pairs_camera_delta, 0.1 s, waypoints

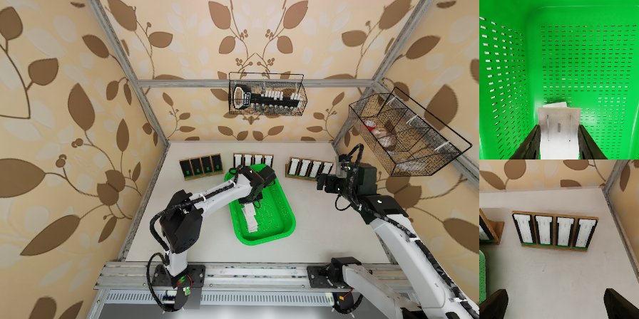R 374 76 663, 8 -20 98, 100 6 -7, 94. L 36 177 743, -6 40 91, 97 -18 15, 37. Camera 792, -1 -63 -77

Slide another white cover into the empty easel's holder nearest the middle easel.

R: position x=+0 y=+0 z=+0 rotation rx=-0.1 ry=-0.2 rz=-0.2 grip=+1 | L: position x=-40 y=-61 z=-27 rotation rx=+9.3 ry=-2.2 rz=+1.6 grip=-4
